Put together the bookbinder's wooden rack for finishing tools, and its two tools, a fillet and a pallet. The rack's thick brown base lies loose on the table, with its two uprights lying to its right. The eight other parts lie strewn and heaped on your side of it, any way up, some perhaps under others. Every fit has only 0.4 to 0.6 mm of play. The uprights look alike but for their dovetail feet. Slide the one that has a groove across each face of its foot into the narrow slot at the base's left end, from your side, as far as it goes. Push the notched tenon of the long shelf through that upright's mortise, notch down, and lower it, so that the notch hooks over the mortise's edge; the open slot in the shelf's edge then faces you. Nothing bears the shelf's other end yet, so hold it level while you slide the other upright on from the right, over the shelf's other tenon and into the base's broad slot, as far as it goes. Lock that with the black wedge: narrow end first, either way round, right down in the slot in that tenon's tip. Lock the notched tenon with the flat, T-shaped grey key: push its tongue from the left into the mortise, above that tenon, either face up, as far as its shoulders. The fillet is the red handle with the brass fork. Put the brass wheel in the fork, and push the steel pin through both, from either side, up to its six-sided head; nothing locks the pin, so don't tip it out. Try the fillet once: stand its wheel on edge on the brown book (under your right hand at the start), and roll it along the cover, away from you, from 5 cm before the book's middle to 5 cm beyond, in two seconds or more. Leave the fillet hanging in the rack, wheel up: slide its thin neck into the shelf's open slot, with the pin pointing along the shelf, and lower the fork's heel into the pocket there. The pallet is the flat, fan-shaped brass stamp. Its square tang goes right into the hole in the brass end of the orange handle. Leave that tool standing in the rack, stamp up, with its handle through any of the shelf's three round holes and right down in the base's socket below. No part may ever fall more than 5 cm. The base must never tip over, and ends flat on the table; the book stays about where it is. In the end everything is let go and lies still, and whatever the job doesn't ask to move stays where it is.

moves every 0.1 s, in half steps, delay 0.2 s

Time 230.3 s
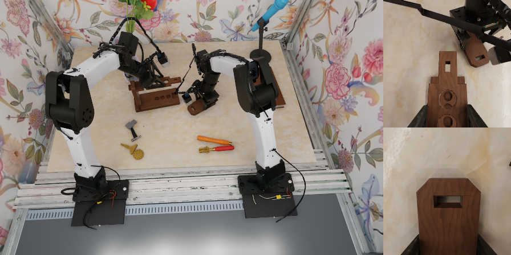C562 R509706388479597485446501584056 L471677398566573515519502402046

hold
hold
R502498504
R502498504
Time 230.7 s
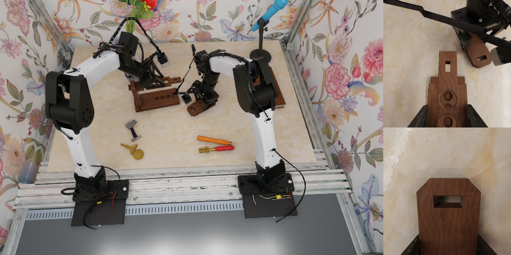C562 R509706387479596484446502584056 L471677398566573515519502402046

R502498504
R500498503
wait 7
R500498503503500500521 L497500500
R500498503502500501521 L494500501500498500490
R500472503503500500519 L494500501
R502446501
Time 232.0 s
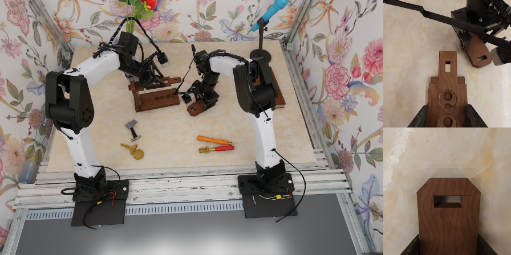C562 R509706387479596484446502584075 L471677398566573515519502402046

R502418501509500489491
R506396499514500480491
R509408495514500477495
R515424492516502469500
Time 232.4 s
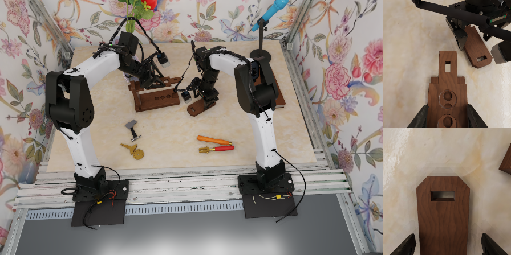C562 R508699389480597488446500584067 L471677398566573515519502402046

R525442489516504462500
R529468493520506454500
R528482497525504451500
R530502502522504461500 L498504499
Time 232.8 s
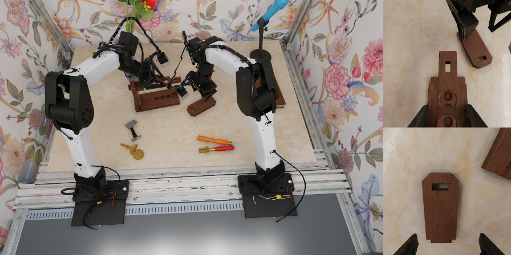C562 R507690389494600496445500584067 L471676398567573515520503402046

R529512506517506470500 L498506499
R529520509512506479500 L498506499
R524520512512506486500 L498504499
R517520511509504489500
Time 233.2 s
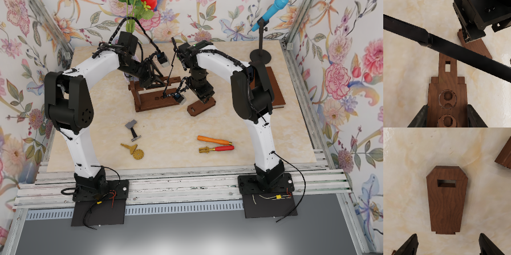C562 R509692387509600503445503584067 L471676398567573515520503402046

R514520509508502491500
R512518507508502491500
R513522506508502491500
R513522506508502491500
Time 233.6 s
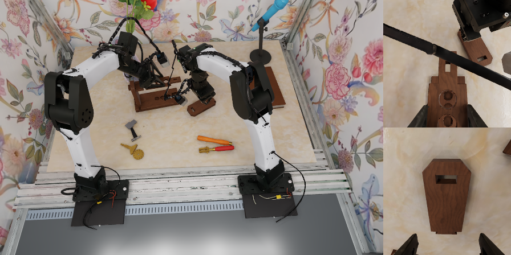C562 R510695388511599505446502584067 L471676398567573515520503402046

R510516506506502492500
R506508505505502494500
R507506504504502495500
R507506501502500494500
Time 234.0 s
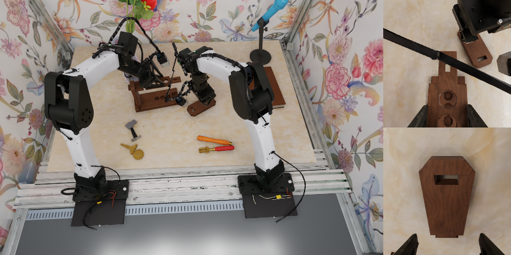C562 R510697389512599507447501585067 L471676398567573515520503402046

R507506501502500494500
R508506499502500494500
R507506498
R506504499
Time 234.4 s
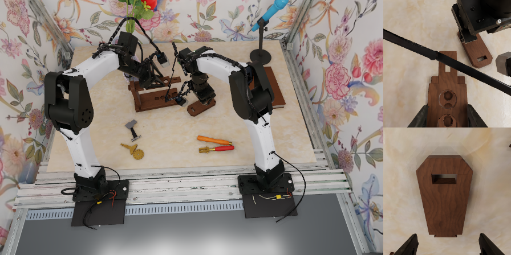C562 R511697389513599508447501585067 L471676398567573515520503402046

hold
hold
hold
hold
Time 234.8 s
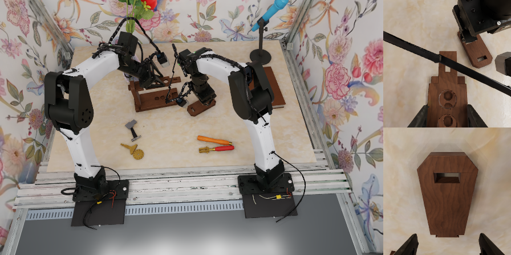C562 R511698389515599508447501584067 L471676398567573515520503402046

R500514497
R500526497500502497500
R501530496
R500530500
R502534501
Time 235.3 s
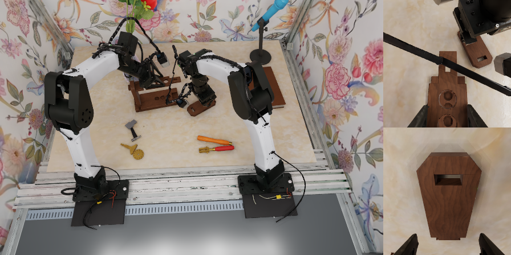C562 R511699389515598508447501585067 L471676398567573515520503402046

R503534500
R503530500
R503530500
R504530501
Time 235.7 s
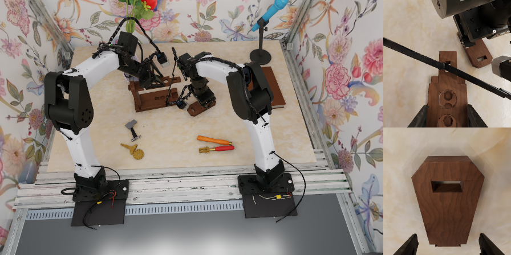C562 R511702389515598509447500585067 L471676398567573515520503402046

R504532501
R506530499
R506524499
R506520499
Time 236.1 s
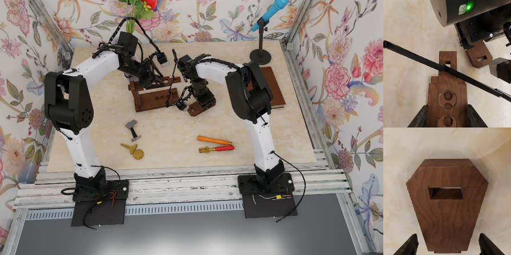C562 R511705389515598509447500585067 L471676398567573515520503402046

R504516498
R504516498
R505516497
R507516498
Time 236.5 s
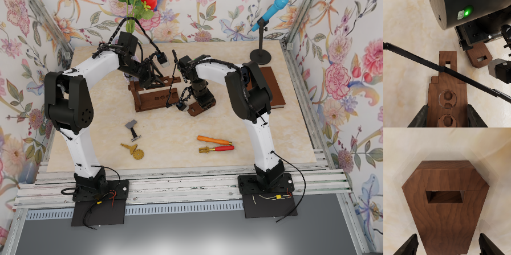C562 R511705389515598510447500585067 L471676398567573515520503402046

R505514497
R503510497
hold
hold
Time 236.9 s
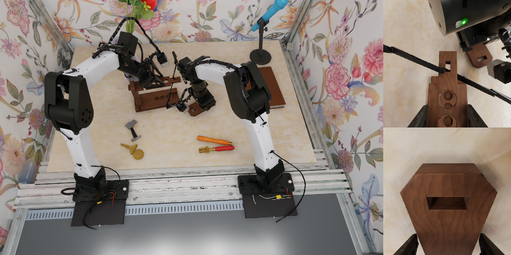C562 R512707389516598508447502585067 L471676398567573515520503402046

hold
hold
R500500500500500500460
R500500500500500500460
R500500500500500500460
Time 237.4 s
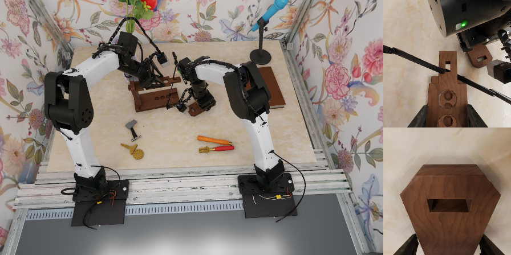C562 R512707389516598508447502585055 L471676398567573515520503402046

R500500500500500500460
R500500500500500500460
R501464498
R501428498499502502490
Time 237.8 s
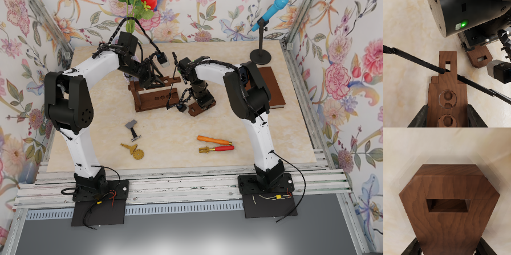C562 R512707389516598508447502585056 L471676398567573515520503402046

R503412487493506518490
R503406481489512532490
R506416474484518544490
R505426473480520551490
R495440472479518556490
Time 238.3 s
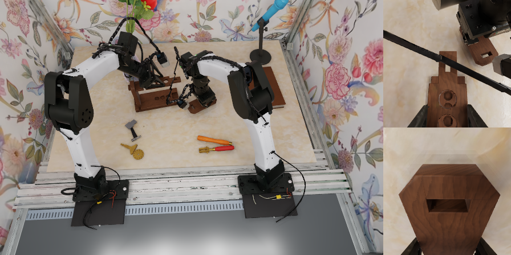C562 R513698388508600503451501587056 L471676398567573515520503402046

R486448473480516559490
R477448481481514560490
R471446488484514562490
R464444499487512565490
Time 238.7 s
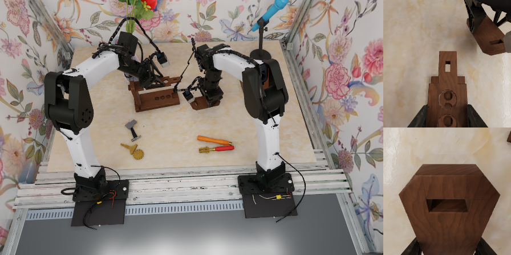C562 R515695384486599491461503592056 L471676398567573515520503402046

R462446502488512568490
R457446508489510569490
R456446512491510570490
R452450517491510570490
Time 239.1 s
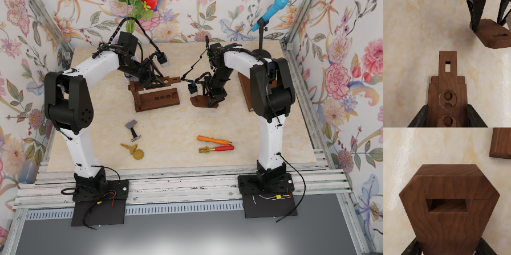C562 R514693384461591484470503595056 L471676398567573515520503402046

R452456520489508569490
R454464521490506562490
R459474521492504553490
R463474519494502547490
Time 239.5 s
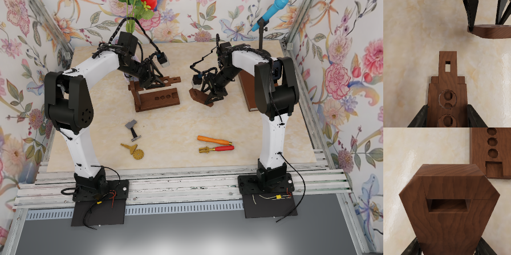C562 R510690387438576483475502597056 L471676398567573515520503402046

R465470520496504546490
R468472523496504546490
R469472524494504545490
R474474522495504540490
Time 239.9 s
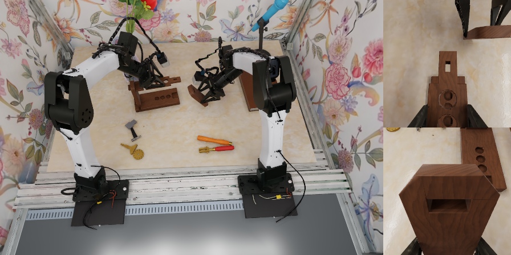C562 R506690389426565481477501597056 L471676398567573515520503402046

R478472520496502536490
R479466522499502533490
R479466522498504530490
R477466530499504533490
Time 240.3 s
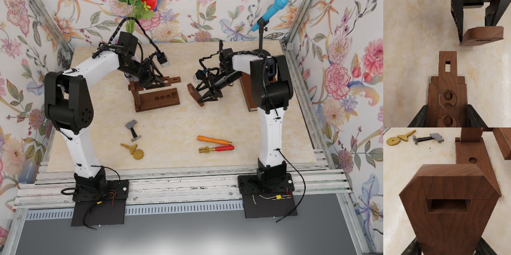C562 R504692390419555480478503597056 L471676398567573515520503402046

R473466535498504537490
R476468535498504537490
R479468532497504534490
R481462529499502533490
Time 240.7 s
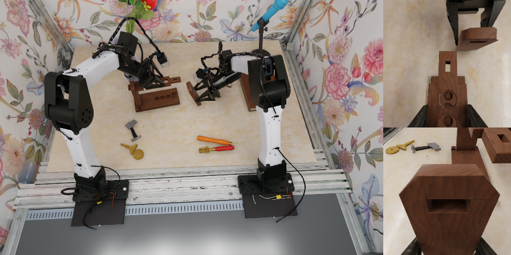C562 R501693393414547480478503598056 L471676398567573515520503402046

R481460529500502531490
R480464533500502534490
R480468533497502534490
R479470535499502533490
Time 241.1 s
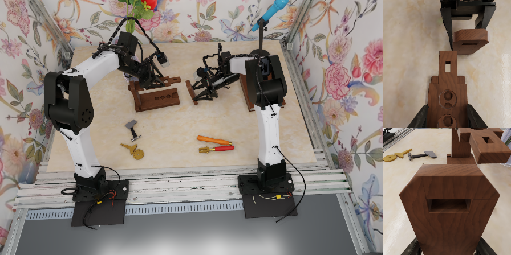C562 R499694395410539480479503598056 L471676398567573515520503402046

R484468528499502526490
R488470524501502524490
R487472525501500524490
R488472521499500523490
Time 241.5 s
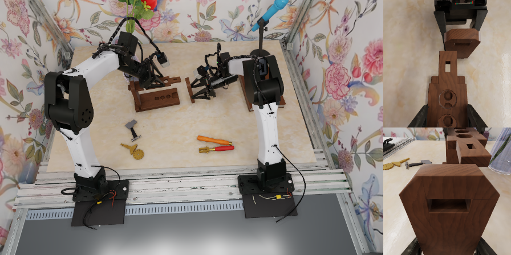C562 R497694399407531480480502598056 L471676398567573515520503402046

R486474523499500523490
R488476521499500523490
R489478519499500520490
R491478514499498517490
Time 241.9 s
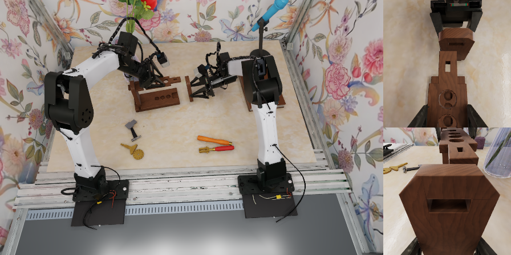C562 R496694401405526481481503598056 L471676398567573515520503402046

R492478509500498513490
R494478508501498511490
R495478506501498511490
R496478507501498511490
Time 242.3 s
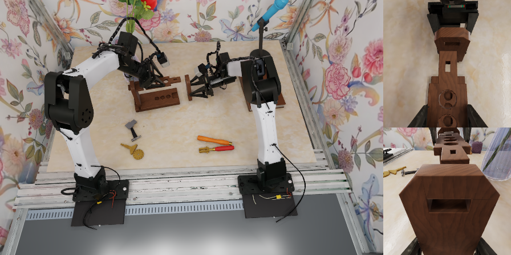C562 R496694402405523481481503598056 L471676398567573515520503402046

R496478505501498511490
R496478505502498510490
R496480505502498507490
R497482503502498507490
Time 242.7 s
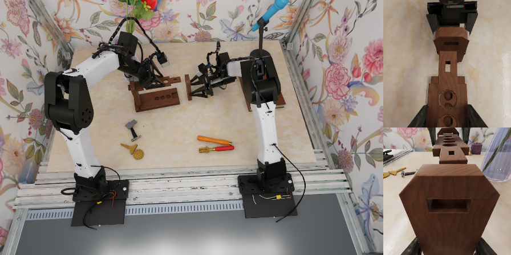C562 R495693402404520481481503598056 L471676398567573515520503402046

R499488502
R500496497
hold
hold
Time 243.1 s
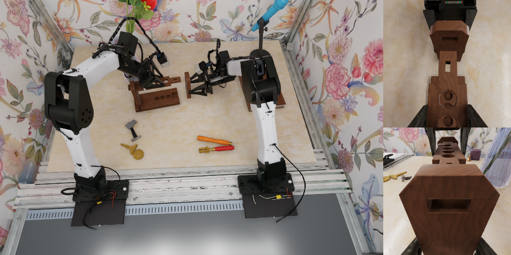C562 R495691403404518480480501598056 L471676398567573515520503402046

hold
R501504498
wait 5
R494502498
R488502498
R486502498
R482496503
R477494502
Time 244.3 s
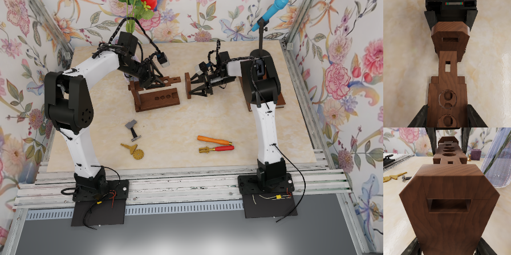C562 R495692402404518480480502598056 L471676398567573515520503402046

R477492502
R483488504
R489486507
R494486508
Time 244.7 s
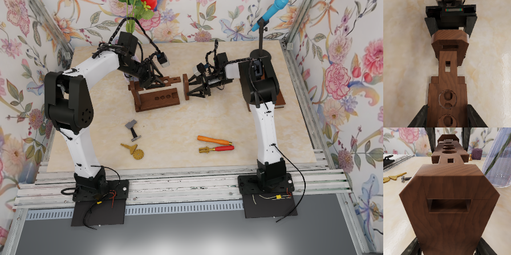C562 R492693402404517479480503598056 L471676398567573515520503402046

R496486505
R496486505
R495488503
R496486505
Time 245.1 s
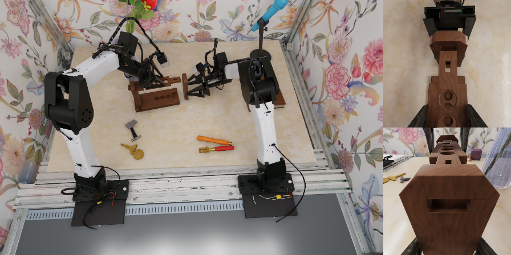C562 R492693402404517480480503598056 L471676398567573515520503402046

R497488503
R497486503
R499488504
R499490502
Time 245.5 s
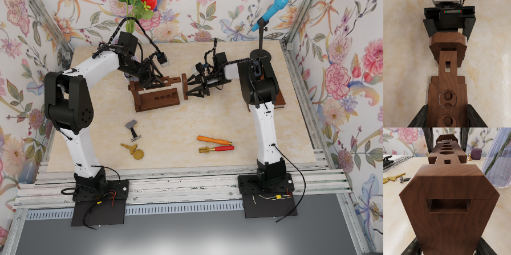C562 R492693402404518480480503598056 L471676398567573515520503402046

hold
hold
hold
hold
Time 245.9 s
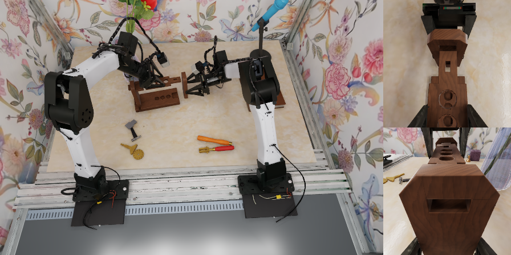C562 R491691403404518481481501598056 L471676398567573515520503402046

R497500497500496500490
R493498496500494500490
R493498499500494500490
R496504499
R500514497
R501518498
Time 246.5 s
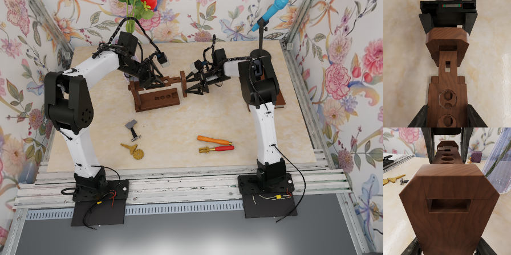C562 R490689403404518479479499598056 L471676398567573515520503402046

R500518500
R502518501
R500518500
R501518498
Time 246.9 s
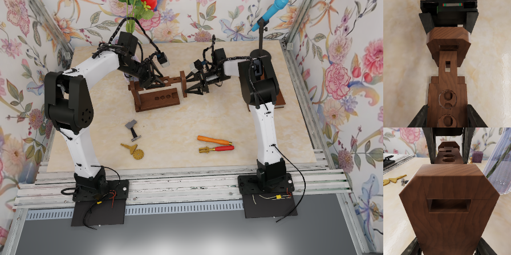C562 R490689402404519479478499598056 L471676398567573515520503402046

R501512498
R500504500
hold
R499496502
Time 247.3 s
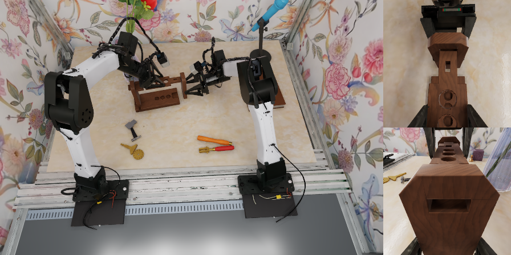C562 R490691402404519478478501598056 L471676398567573515520503402046

R500496500
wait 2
R494496498
R490496497
R485496496
R487498494
R491498492
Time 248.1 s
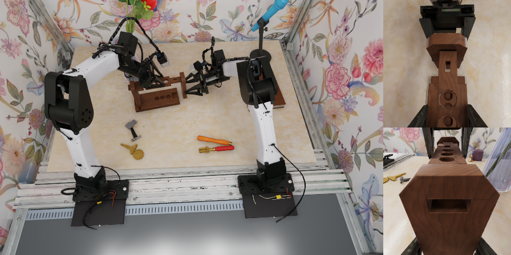C562 R490691403404519478478501598056 L471676398566573515520503402046

R494496492
R494496492
R494496492
R495496493
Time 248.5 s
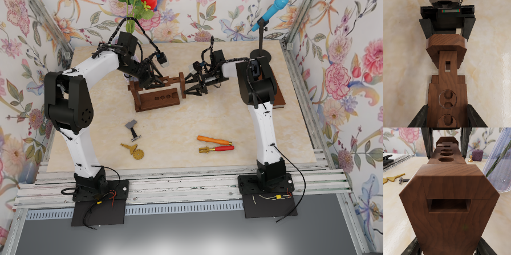C562 R489691403404518478478501598056 L470676398566573516520502402046

R495494493
R495492493
R495492496
R495490496
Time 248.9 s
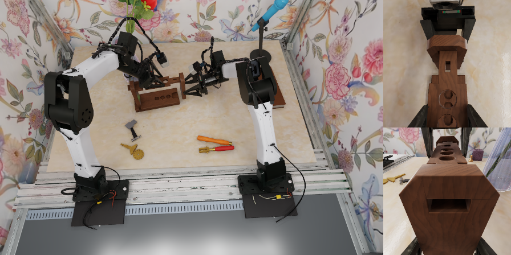C562 R489692402404518478478503598056 L470676398566574516520502402046

R496488499
R496490499
R496490499
R496490499
R497492500
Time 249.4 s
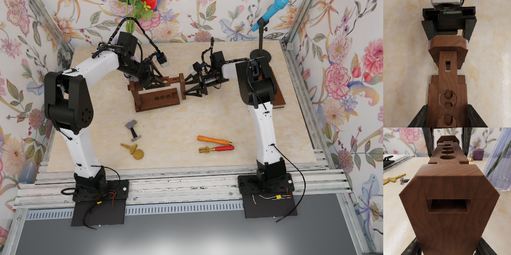C562 R489692402404518478478503598056 L470676398566573515520502402046

hold
hold
hold
R494498498
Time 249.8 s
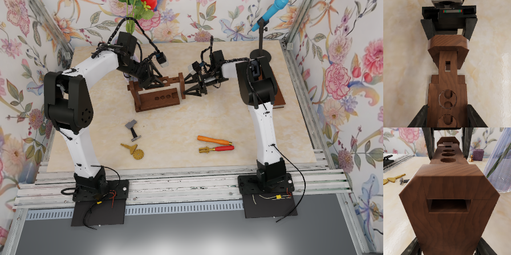C562 R489691402404519478478502598056 L470676398566573515520502402046

R488498498
R488498498
R490498499
R491498498
R491498498
R493498496
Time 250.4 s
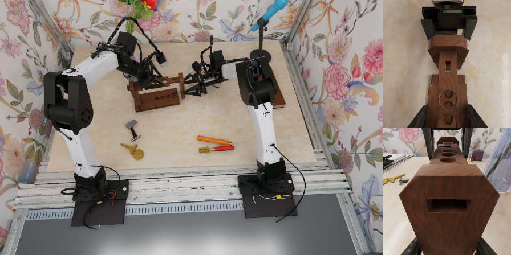C562 R488691402404518479479502598056 L470676398566573515521502402046

R493498496
R493498496
hold
R510502506 L496502505
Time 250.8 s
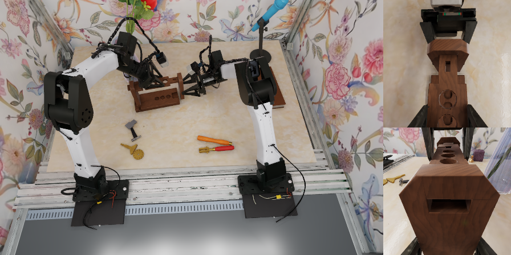C562 R486691401405519477477501597056 L471676397567573515520502402046

R515502507 L495502506
R513502506 L495502506
R512502505 L496502505
R509502502 L496502505
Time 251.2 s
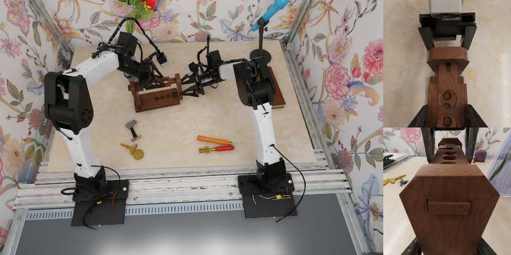C562 R486691401404519477477501597056 L471676397567573515520502402046

R507502504 L496502505
R507502504 L496502505
R506500502 L496502505
R504502501
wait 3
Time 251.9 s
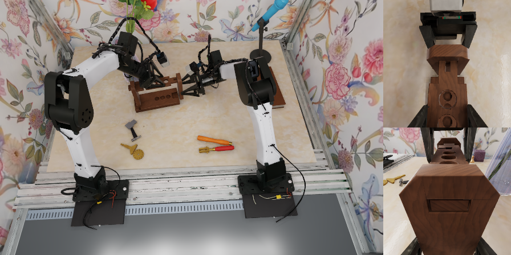C562 R486691401404519478478502597056 L471676397567573515520502402046

R499502502500498503490 L498502499502500501525
R496502505502498504490 L498502499502500501525
R496502507 L498500499502502501518
R497506510 L503498497
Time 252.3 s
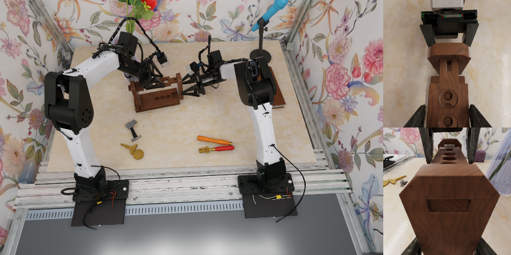C562 R486690401404517477477502597056 L470677398565574516521503402069

R495508509 L504498495
R495508509 L504498495
R496510507 L503496497
R496510507 L503496497
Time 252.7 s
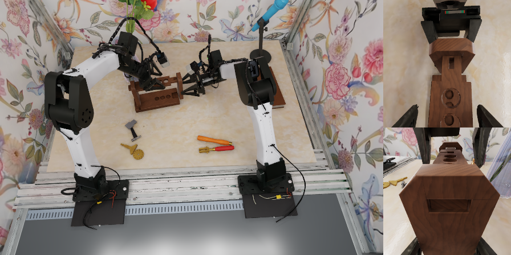C562 R486690401404517477477501597056 L470677398565574516521503402070

R496510507 L504496495
R496510507 L504496495
R499512504 L503498497
R499510502 L503498497
R500508500
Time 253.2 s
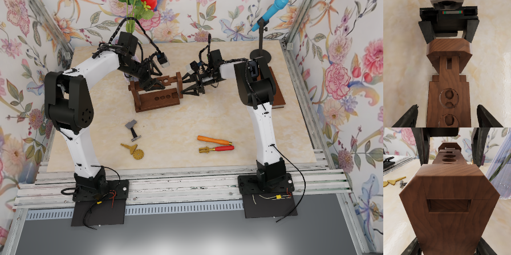C562 R486690402404517477476500597056 L470677398566574516520503402070

R500504500
R500504500
hold
hold
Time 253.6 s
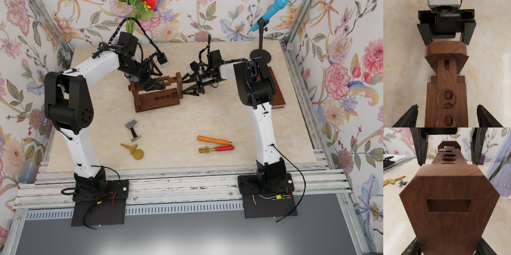C562 R486690402404517477476500597056 L470677398566573515520502402070

R494504498
R488504495
R488504495
R492506494
R495506493
R495508491
